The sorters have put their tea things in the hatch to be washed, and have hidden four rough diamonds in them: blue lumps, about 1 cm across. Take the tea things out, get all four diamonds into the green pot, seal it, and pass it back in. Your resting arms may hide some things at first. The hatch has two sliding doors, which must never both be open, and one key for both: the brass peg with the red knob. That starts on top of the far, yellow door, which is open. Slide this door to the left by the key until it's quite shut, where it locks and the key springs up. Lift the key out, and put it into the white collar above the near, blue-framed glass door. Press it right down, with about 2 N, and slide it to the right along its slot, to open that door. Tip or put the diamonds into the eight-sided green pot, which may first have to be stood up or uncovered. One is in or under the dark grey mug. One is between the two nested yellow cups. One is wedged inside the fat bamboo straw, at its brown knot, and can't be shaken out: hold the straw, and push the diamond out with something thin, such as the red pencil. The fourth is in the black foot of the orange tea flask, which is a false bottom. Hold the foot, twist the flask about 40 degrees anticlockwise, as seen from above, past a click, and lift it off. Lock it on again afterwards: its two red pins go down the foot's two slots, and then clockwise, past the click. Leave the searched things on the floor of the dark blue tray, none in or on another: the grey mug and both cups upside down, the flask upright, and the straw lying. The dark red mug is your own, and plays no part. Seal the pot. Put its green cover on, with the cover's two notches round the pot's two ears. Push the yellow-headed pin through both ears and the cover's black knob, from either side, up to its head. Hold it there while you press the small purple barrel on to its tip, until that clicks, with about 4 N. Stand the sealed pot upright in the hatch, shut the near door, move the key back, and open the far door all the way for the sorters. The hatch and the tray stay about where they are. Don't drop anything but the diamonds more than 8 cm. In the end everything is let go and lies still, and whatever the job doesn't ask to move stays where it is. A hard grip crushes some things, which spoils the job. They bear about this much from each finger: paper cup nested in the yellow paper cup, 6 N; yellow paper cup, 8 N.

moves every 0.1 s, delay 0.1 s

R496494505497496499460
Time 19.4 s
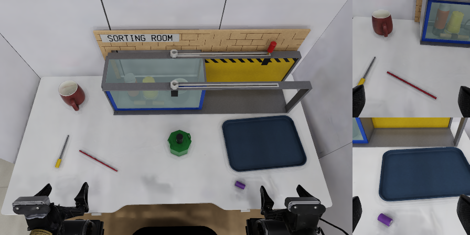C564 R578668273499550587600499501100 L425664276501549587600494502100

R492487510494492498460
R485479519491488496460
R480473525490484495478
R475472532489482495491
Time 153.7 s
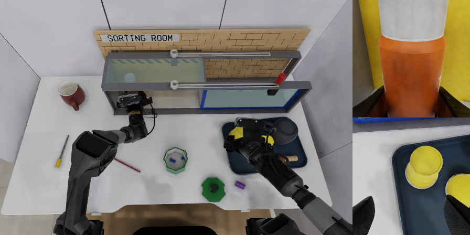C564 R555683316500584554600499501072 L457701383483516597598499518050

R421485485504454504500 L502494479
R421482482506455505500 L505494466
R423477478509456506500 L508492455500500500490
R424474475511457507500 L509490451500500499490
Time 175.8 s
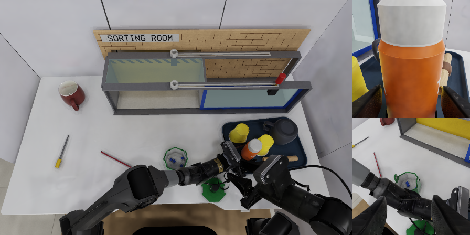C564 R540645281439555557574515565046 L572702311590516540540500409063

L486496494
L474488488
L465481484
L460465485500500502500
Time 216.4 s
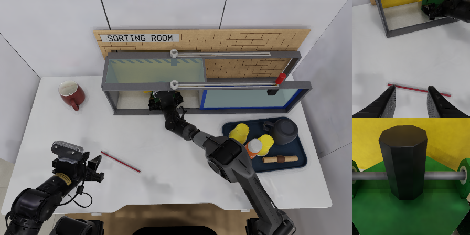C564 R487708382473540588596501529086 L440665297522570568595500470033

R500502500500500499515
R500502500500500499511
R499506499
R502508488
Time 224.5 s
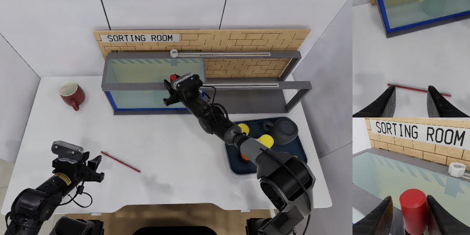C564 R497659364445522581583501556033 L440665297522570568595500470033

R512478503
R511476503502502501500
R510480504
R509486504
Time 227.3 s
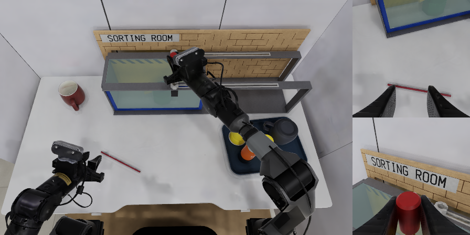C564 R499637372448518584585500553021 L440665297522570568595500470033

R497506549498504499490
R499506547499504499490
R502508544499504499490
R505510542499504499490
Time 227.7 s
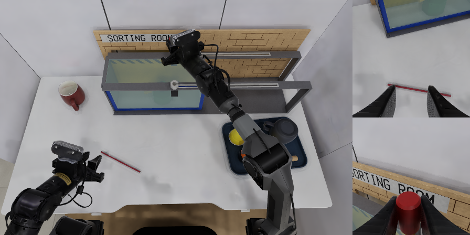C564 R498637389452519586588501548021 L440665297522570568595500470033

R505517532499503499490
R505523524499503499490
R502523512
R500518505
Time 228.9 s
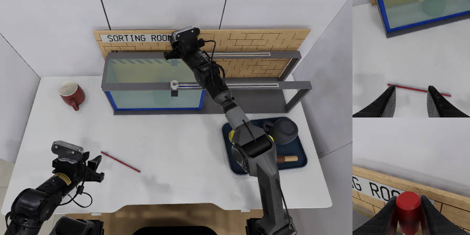C564 R501646400457521588590500544021 L440665297522570568595500470033

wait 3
R499501501
R499504501
R499507501
R499513502
R499518502499499500490
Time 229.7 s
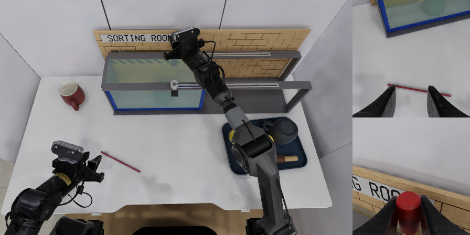C564 R501647400457520588590500544021 L440665297522570568595500470033

R499522502497500499490
R498527502495500498490
R498534502493500496490
R498541503492500495490
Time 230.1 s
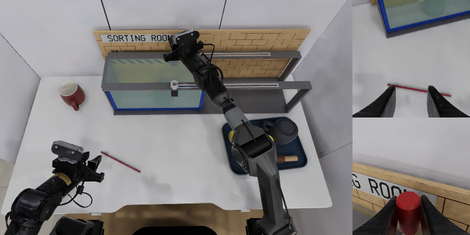C564 R500648400456519588590501544021 L440665297522570568595500470033

R498548503490500494490
R499555503489500493490
R499549502490500494490
R500545501490500495490
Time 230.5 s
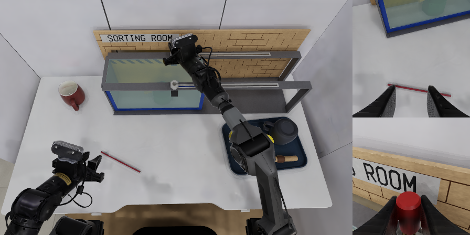C564 R500655401457523587590501544021 L440665297522570568595500470033

R500541501491500495490
R500537500492499495490
R500535500492500496490
R500533500492500496490
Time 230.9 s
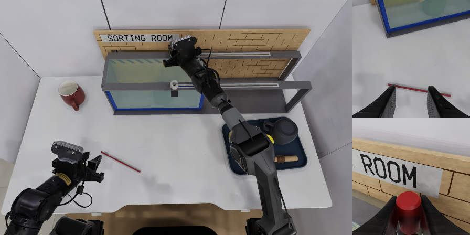C564 R500658401457524587590500544021 L440665297522570568595500470033

R500532500492500497490
R500533500492500496490
R500531500492500496490
R500529500493500497490
R500527500493500497490
R503526501494500497490
R507525503495501497490
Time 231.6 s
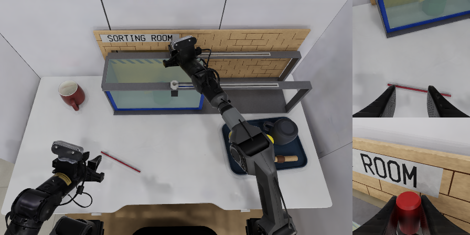C564 R500658401457524587590500545021 L440665297522570568595500470033

R513525504495502497490
R518524505495503497490
R522524505495504497490
R527523505494504497490
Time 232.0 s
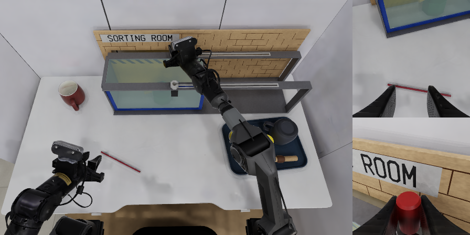C564 R500658401457523587590500544021 L440665297522570568595500470033

R527519505495504497490
R526514505496504497490
R523509504498504498490
R521505503499503498490
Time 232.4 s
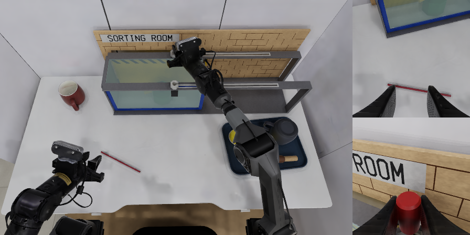C564 R504658401458522588590501543021 L440665297522570568595500470033

R520500503500503499490
R517495502501503499490
R514493501502502500490
R513490501503502501490
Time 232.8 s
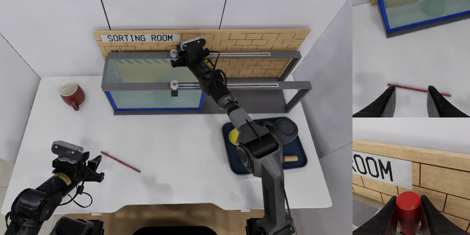C564 R508658401460522589591501541021 L440665297522570568595500470033

R511490501503502500490
R509491501
R508491501
R508491502
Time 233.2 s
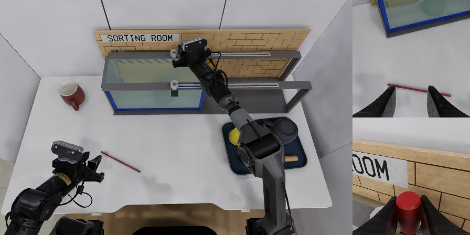C564 R509658401461521589592501540021 L440665297522570568595500470033

R508491502
R508491501
R508491501
R506492501
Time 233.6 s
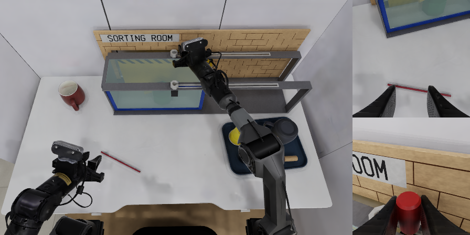C564 R510658401461521590592501540021 L440665297522570568595500470033

R503492501
R502492501
R501492501
R501493501
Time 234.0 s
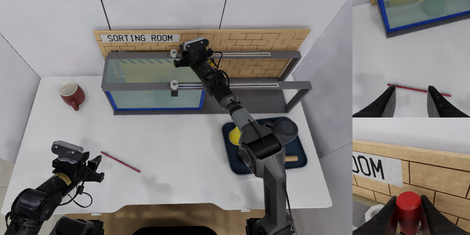C564 R510658401462522590592500539021 L440665297522570568595500470033

R501493501
R500493501
R501494501
R500494500
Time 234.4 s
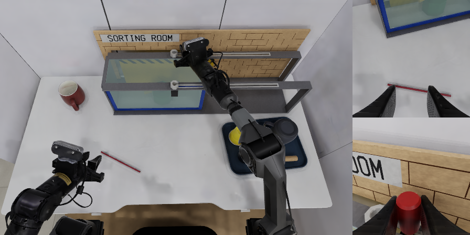C564 R510657401462522590592500539021 L440665297522570568595500470033

R500494500
R500495500
R500495500
R500495500
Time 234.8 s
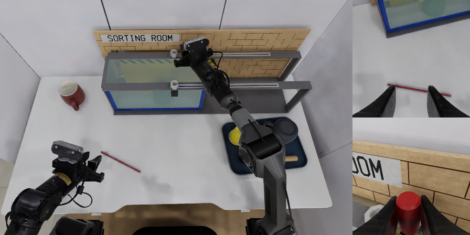C564 R511657401462522590592500539021 L440665297522570568595500470033

R500495500
R500496500
R500496500
R500497500
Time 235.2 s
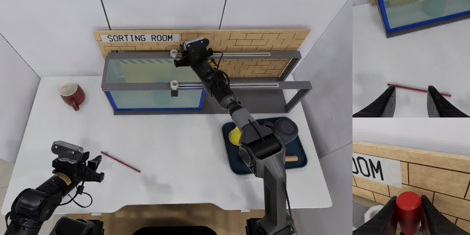C564 R511657401462522590592500539021 L440665297522570568595500470033

R500497500
R512497501501502501514
R524498502501504501511
R542500502500507501507
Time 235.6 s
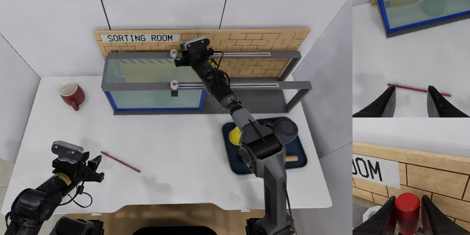C564 R512656401463521590592500538028 L440665297522570568595500470033

R553504500499509501500
R562505500499511501500
R564505500499512502500
R562505500498511502500
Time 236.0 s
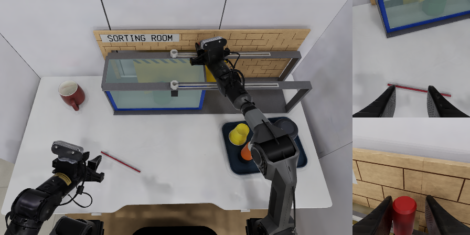C564 R526656402469520593595498532032 L440665297522570568595500470033

R560506499498511502500
R561506499498511503500
R561507499498511503500
R559507498498511503500
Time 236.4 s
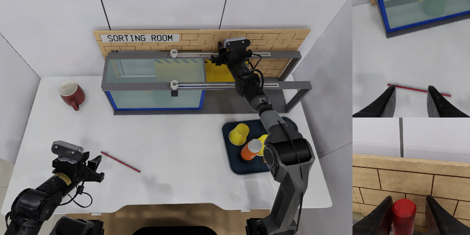C564 R548655402482519596598498519032 L440665297522570568595500470033

R557508498498511502500
R558508498498511502500
R558508498498511502500
R558509498498512503500
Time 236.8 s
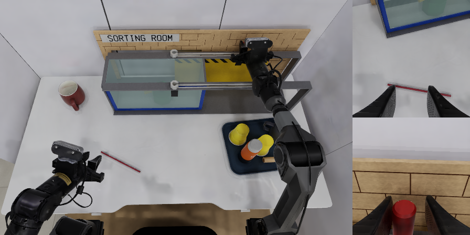C564 R568655402494519598600498506032 L440665297522570568595500470033

R558509498498511503500
R554509497498511503500
R551509497498510503500
R537510497498507503500
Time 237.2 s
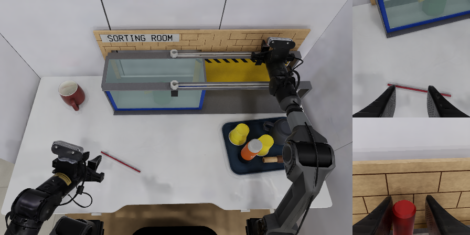C564 R591654402509518598600498491032 L440665297522570568595500470033

R527509498498505503500
R517509499498504503500
R516510499498504503500
R516510499498504503500
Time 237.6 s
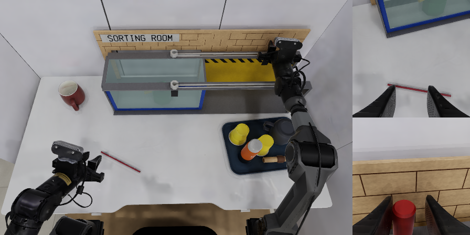C564 R596654401511518598599498489033 L440665297522570568595500470033

R516509499498504503500
R516509499498503503500
R516510499498503503500
R510510499498502503500
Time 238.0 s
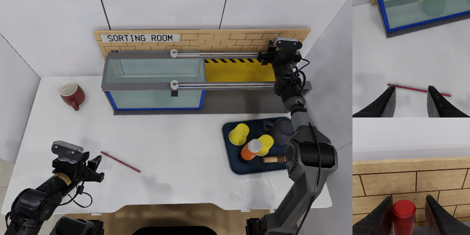C564 R596654401511518598599498489033 L440665297522570568595500470033

R505509500498502503500
R497509496498500503500
R489509492497499503500
R488508476497499503500
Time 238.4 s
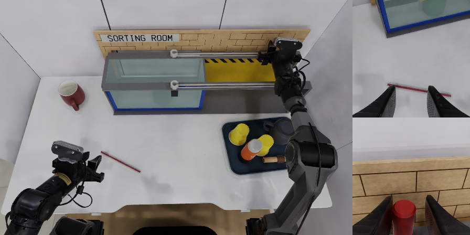C564 R596654401511518598599498489033 L440665297522570568595500470033

R488508462497499503500
R488509460498499503500
R488511464498499503500
R488513478497499503500
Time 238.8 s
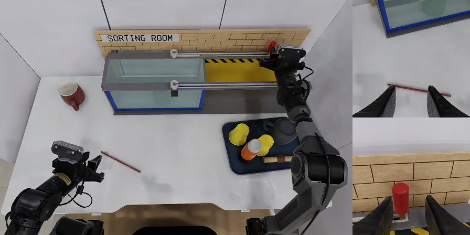C564 R595652390512517598599498488032 L440665297522570568595500470033

R489515489496499503500
R489515496496499503500
R490516498496499503500
R489516498496498503500
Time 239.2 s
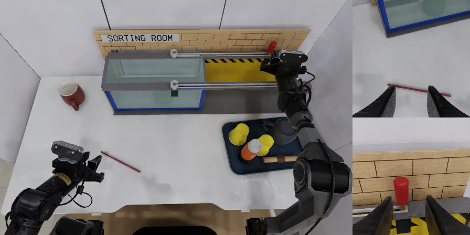C564 R595652386512517598599498488032 L440665297522570568595500470033

R489515499496498503500
R491513499497499503500
R492509500498499502500
R494507500
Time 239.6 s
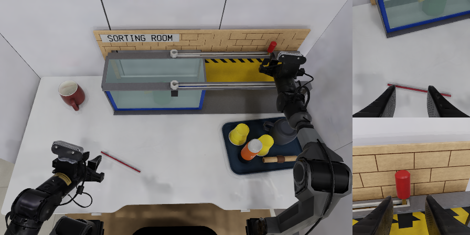C564 R594654386511519598599500488032 L440665297522570568595500470033

R498504500
R500502501
hold
hold
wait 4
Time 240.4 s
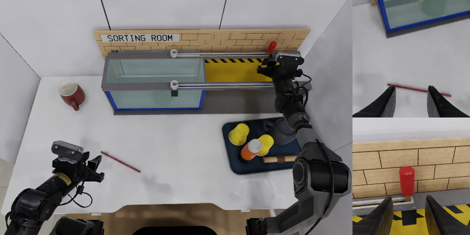C564 R593655386511520597599500489032 L440665297522570568595500470033

hold
hold
hold
hold
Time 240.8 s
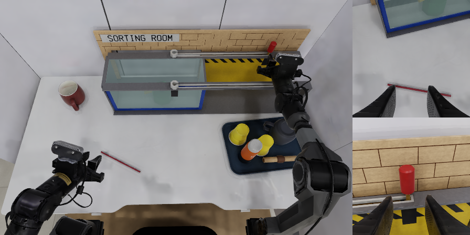C564 R593656386511520597599500489032 L440665297522570568595500470033

hold
hold
hold
hold
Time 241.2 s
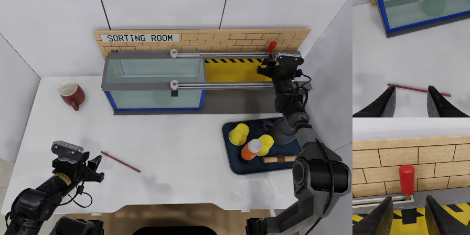C564 R593656386511520597599500489032 L440665297522570568595500470033

done
